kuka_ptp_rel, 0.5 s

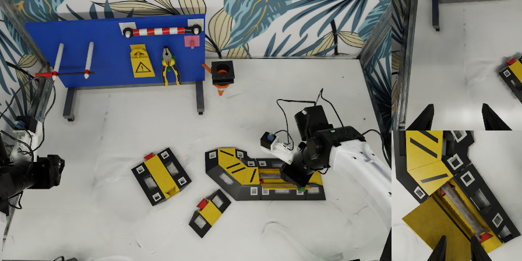R joints 10 87 58 -53 -8 -42, 276 -230 87, 9 17 -98, 80 -60 -3, 29. L joints 19 57 58 -57 12 16, 252 357 218, 57 -1 -82, -1 -100 0, 58. Camera -10 -2 861, 48 2 -88, 1 -100 -2

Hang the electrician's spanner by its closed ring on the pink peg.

R: PTP_REL {A1 0.56, A2 6.98, A3 3.23, A4 -0.68, A5 -3.56, A6 -22.84}
R: GRIP(24.6)
L: GRIP(58.4)
